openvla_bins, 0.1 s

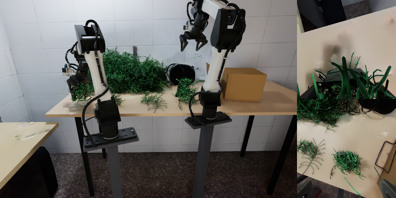R 232 -281 948, -17 66 74, 94 -13 32, 94. L -430 -59 1003, -46 77 44, 26 -36 90, 78. Camera 471, -1 -93 -38

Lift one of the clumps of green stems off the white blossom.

128 128 128 128 128 128 255 128 129 128 128 128 128 195
